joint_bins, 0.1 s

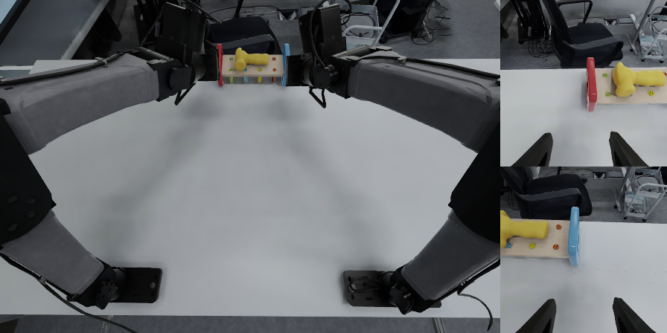R joints 25 114 88 -16 19 13, 520 -128 151, 76 1 -64, 3 -100 3, 56. L joints -24 113 85 -10 -19 -15, 528 133 167, 82 -1 -57, -1 -100 0, 56. Camera 60 2 563, 40 1 -92, 1 -100 -1

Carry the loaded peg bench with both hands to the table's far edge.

128 128 128 128 128 128 156 128 128 129 127 128 128 157
